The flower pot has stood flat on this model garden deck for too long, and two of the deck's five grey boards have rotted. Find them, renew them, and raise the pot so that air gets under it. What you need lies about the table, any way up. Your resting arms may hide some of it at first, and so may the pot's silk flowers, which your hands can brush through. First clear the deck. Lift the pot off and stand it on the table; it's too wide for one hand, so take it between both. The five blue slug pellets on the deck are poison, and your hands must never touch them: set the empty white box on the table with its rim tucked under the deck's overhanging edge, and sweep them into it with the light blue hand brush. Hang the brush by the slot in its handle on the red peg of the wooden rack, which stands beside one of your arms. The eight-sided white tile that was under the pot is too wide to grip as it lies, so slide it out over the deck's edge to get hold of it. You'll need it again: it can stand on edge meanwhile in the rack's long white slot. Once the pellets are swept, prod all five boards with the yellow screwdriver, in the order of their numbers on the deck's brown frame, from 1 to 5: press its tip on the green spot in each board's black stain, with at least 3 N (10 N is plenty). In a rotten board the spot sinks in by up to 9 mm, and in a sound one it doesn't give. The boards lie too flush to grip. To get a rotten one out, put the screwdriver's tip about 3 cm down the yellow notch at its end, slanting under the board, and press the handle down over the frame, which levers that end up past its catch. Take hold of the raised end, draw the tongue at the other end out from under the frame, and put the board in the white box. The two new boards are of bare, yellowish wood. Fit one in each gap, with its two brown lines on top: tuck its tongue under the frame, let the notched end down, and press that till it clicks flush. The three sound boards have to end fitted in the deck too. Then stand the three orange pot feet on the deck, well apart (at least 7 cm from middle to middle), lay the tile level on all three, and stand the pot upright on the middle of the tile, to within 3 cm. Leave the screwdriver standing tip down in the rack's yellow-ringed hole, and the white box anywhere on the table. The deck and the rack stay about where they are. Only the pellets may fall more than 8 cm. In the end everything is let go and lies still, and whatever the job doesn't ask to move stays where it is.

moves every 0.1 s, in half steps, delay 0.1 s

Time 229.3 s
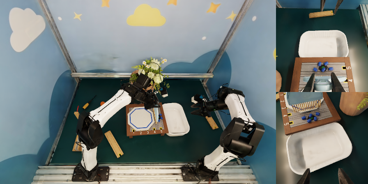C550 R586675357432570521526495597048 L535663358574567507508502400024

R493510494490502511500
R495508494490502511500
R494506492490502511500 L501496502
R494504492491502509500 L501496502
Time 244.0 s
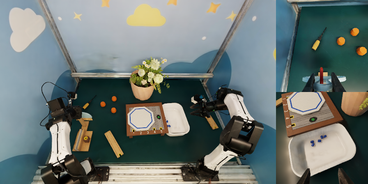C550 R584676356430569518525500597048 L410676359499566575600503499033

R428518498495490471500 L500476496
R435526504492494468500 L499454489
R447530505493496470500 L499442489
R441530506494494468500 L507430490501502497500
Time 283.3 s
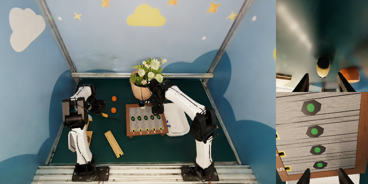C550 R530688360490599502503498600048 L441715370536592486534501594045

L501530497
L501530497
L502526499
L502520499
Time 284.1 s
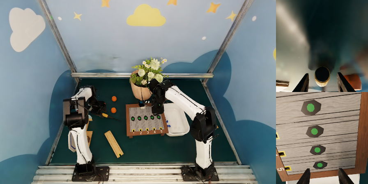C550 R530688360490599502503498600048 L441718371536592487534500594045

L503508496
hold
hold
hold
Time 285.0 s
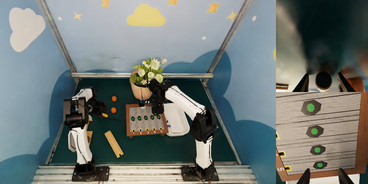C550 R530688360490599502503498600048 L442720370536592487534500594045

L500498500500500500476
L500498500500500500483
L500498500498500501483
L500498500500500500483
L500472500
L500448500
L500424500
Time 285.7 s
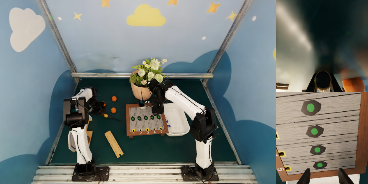C550 R530688360490599502503498600048 L441720370535592486534501594018

L500404504
L499418503
L499440498
L500462496
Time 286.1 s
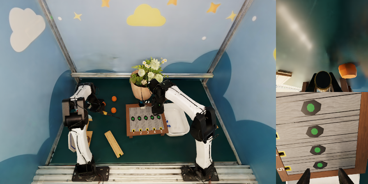C550 R530688360490599502503498600048 L441711371535593486534501594018

L500474496
L500476500
L500476504
L500476504
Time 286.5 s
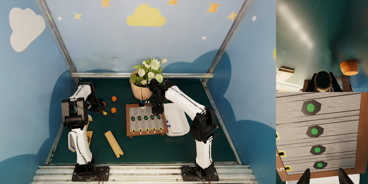C550 R530688360490599502503498600048 L441710369535592485534503594018

L499480507
L499488503
hold
hold
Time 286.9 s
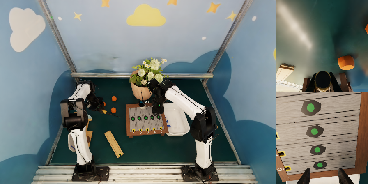C550 R530688360490599502503498600048 L441707370535593487534500594018

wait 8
R514500502501500517500 L511480495510512502490
R530500504502500532500 L521456493520524506490
R541494507504500547500 L531436490532534507490
R541478521511502557500 L534424493540540510490
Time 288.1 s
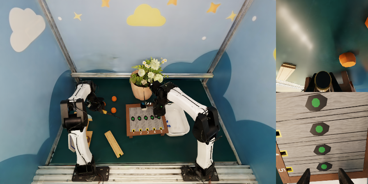C550 R534691358485599499504502600048 L443704369533594489539497592018

R527472525514498562507 L531430495543540511490
R516474521514494564507 L527442496541540512490
R516478519513494565507 L525454497539540513490
R517478517513494565500 L525456502539540513490
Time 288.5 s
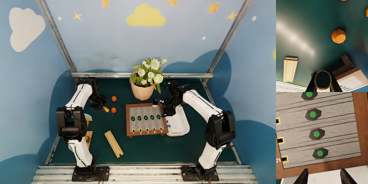C550 R543690360463593502509502600054 L448693366529596500554483582018

R521474517514494564505 L528456503541540512490
R523470516517494565500 L529454504543542513490
R522470514517494565500 L529454506546542514490
R523468511517494565500 L528454509548540513490
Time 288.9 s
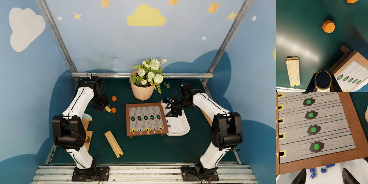C550 R550690361436577504512504599060 L454684363525596513572472564018

R525468511517494565500 L529454511548540513490
R528472507514494564500 L529454515548538513490
R529482506510494564500 L532454516551538514490
R531488501505494564500 L533454518551538514490
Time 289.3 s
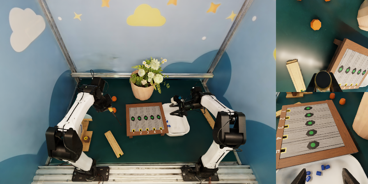C550 R556687363419558509512500599060 L458678361525594525582466545018

R517488494503494549500 L534452517552538513490
R504480494504496533500 L533450520553536515490
R495470498507498519500 L536450521555536514490
R494474501504498514500 L536448521557536513490
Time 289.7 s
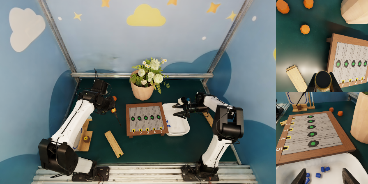C550 R561689364408538509510502599060 L464671358526588540592464519018

R496480500502500510500 L537446522557534513490
R496482502502500508500 L538444524559532512490
R497488499499500507500 L542442524561532511490
R498492501 L542442524562530511490
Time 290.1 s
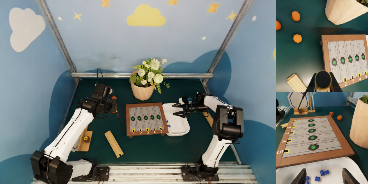C550 R561686364407534509510500600060 L470666356530579553595468495018

L544440524563530508490
L544438524565528507490
R502506499 L546438523565526507490
R502506499 L548436522567526506490
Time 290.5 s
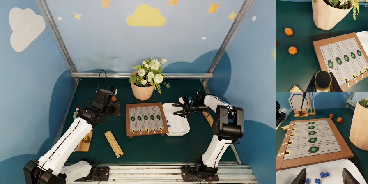C550 R560685364406533509510500600060 L476662354535568564593477473018

R502506499 L549440524569524505490
R502506499 L550442521570522503490
R502506499 L552452522564518501490
R502504499 L551456525558514497490
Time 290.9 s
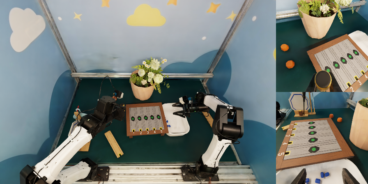C550 R560685364406533509510500600060 L482661352542554572589489456019

L540454528548508495490
L531456528539502493490
L528458527532500492490
L527468525524500491490
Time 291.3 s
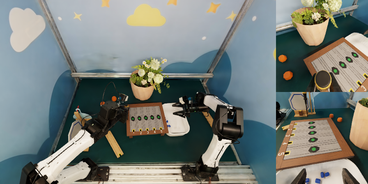C550 R560685364406533509509501600060 L487662353546545577586498450019

L524478524521498493490
L523484520517498494490
L522484518516498492490
L522484518516498492490
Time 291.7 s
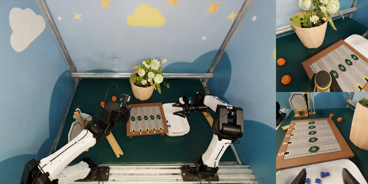C550 R560685364406533509509501600060 L490662353546543578586499449019

L518482520516498492490
L516478519515498491490
L513474518515498491490
L512472516514498491490
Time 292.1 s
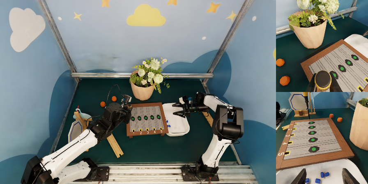C550 R560685364406533509509501600060 L491664354546542578586500449019

L512474516514498491490
L511474515514498491490
L509474514512500492490
L507476510512500492490
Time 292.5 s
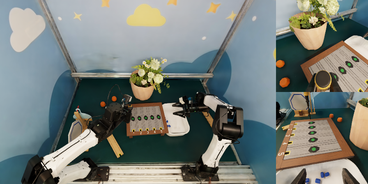C550 R560685364406533509509501600060 L492663355546540579586500450019

L506480508508500494490
L503486507506500495490
L502494504
hold
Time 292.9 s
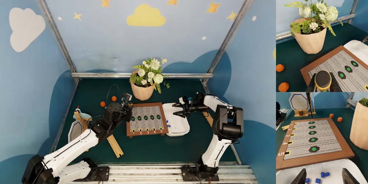C550 R560685364406533509509501600060 L493661356547536581586499450019

hold
L497504499
L499504498
hold
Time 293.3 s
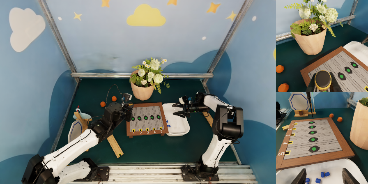C550 R560685364406533509509501600060 L493660356547534581586499450019

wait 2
L506510499494500505490
L511516499490500507490
L514520498487500510490
L515512500488500508490
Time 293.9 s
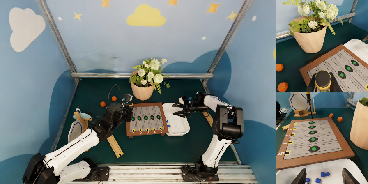C550 R560685363406533509509501600060 L493662356547537580586500450019

L509500500493500503490
L504498503
L503500501
L503502501
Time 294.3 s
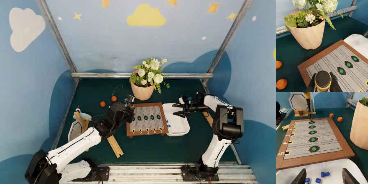C550 R560685363406533509509501600060 L495666355546543578586501449019

hold
hold
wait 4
L501496502
L501496502
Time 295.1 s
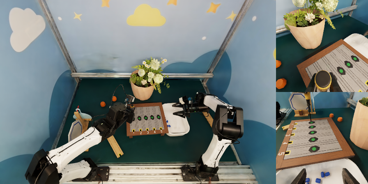C550 R560685363406533509509501600060 L495666355546543578586500449019

L501496502
L504498503
L504502505
L503508501501500502490
L499514498497500504490
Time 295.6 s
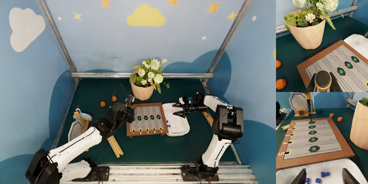C550 R560685363406533509509501600060 L495666356546543578586500449019

L491542486487500510490
L484572479478500519490
L477598469470502525490
L471626461460502532490
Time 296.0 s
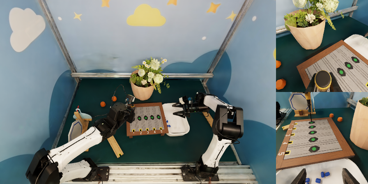C550 R560685363406533509509501600060 L496666356546542578586500450019

L471624461462502531490
L471622461462502531490
L478590473473502523490
L487556482483502515490
L493528490493500508490
L500496500502500499490
L500458500
L500420500
L500416500
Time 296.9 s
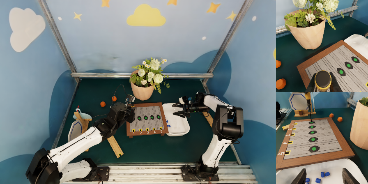C550 R560685363406533509509501600060 L496665356545543578586500450019

L497436499
L522490496495500504490
L544516495493500508490
L559512499495500504490
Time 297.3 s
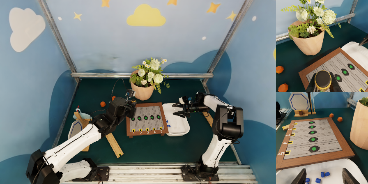C550 R560685363406533509509501600060 L499656357546540579586500449019

L541502503
L517502508
L507500510505496496490
L506504508505496496490
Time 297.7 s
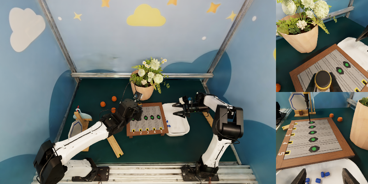C550 R560685363406533509509501600060 L506660356546544577586501449019

L504516505
L503524501
L501524502
L501520502
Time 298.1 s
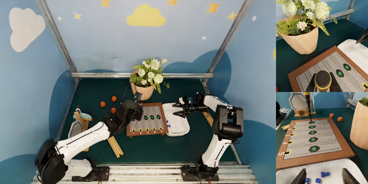C550 R560685363406533509509501600060 L507662357546543578586500449019

L500520500
L500522500
L500520500
L500514500
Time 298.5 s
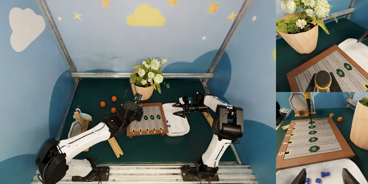C550 R560685363406533509509501600060 L507664357545542578586500450019

L498508501
L497506499
L497508499
L497508499
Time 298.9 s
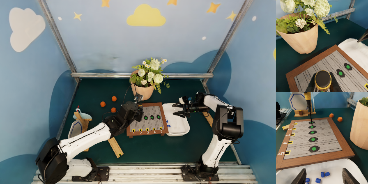C550 R560685363406533509509501600060 L507665357546542578586500450019

L497504499
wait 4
L499504498
L499510498502500499490
L498514496501502502490
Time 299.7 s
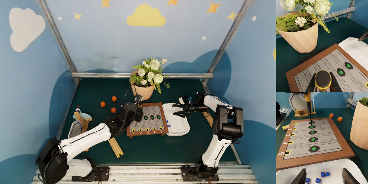C550 R560685363406533509509501600061 L507666357545543578587500450019

L497514495497502504490
L489542485488502512490
L483570477479502521490
L475598470471504529490
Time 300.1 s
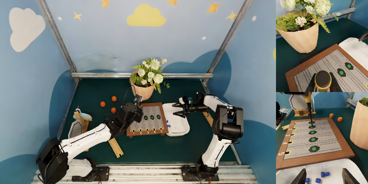C550 R560685363406533509509501600061 L507667357545542579587500450019

L469622462464504537490
L470614463467504533490
L473608466469504532490
L482574475478504524490
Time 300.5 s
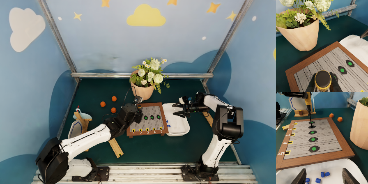C550 R560685363406533509509501600061 L506669356545544578587501450019

L488542484486502513490
L497510493495502504490
L505480502505502496490
L505442502
L505404502
L504400500
L501418497
L524470495
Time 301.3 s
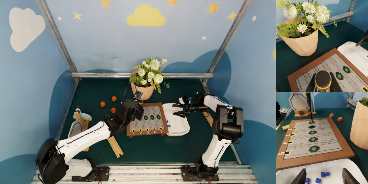C550 R560686363406533509509501600061 L507658358546540579587500450019

L547502496496502506490
L564506501495502504490
L548502504
L523502507
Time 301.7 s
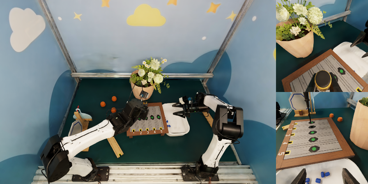C550 R560686363406533509509501600061 L515659357547542577585501448019

L510502507503496496490
L509506505
L511516504
L508524503
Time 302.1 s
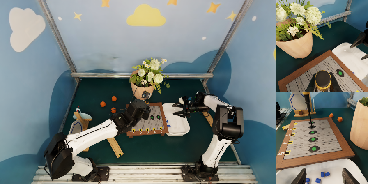C550 R560686363406533509509501600061 L517660357546541578586501449019

L506520504
L505516502
L505516502
L504518500
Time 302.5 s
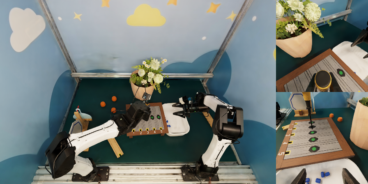C550 R560686363406533509509501600061 L517663357546541579586501449019

L504518500
L504512500
L505504502
L504502503
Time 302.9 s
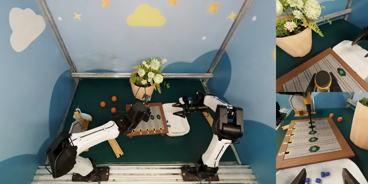C550 R560686363406533509509501600061 L517665357546541579586501449019

L503504501
hold
hold
hold
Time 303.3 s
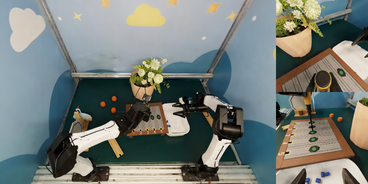C550 R560686363406533509509501600061 L517666358546541579586501449019

hold
L502506499498498501490
L502512499
L499516498495500503490
L495518498494500505490
L486546489486500513490
L478574482480502523490
L472602473472502531490
L464630466465504538490
L465628468465504538490
L465626468465504538490
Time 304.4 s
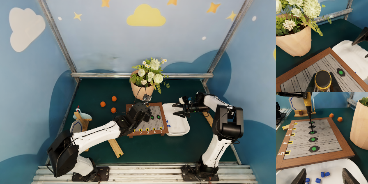C550 R560686363406533509509501600061 L518666358546542579587500450019

L474592477476502529490
L482560484482502519490
L490530493491500509490
L498500501498500501490
L498462501
L498424501
L498420501
L497434499
L520478495
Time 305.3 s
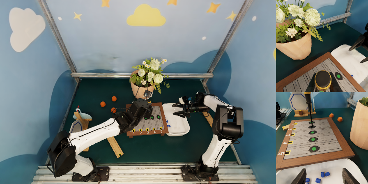C550 R560686363406533509509501600061 L519658358546541579587499450019

L540500497495500504490
L558498502
L544500504
L520506506
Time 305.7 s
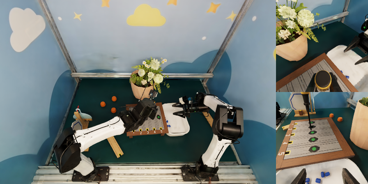C550 R560686363406533509509501600061 L526659358546543577586500449019

L507506506
L504506505
L506512504
L504520503
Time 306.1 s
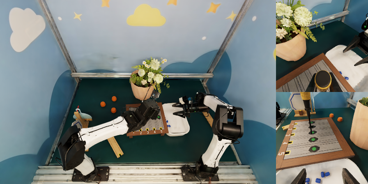C550 R560686363406533509509501600061 L528661358546543578586500450019

L503520501
L501518502
L501516502
L499518503
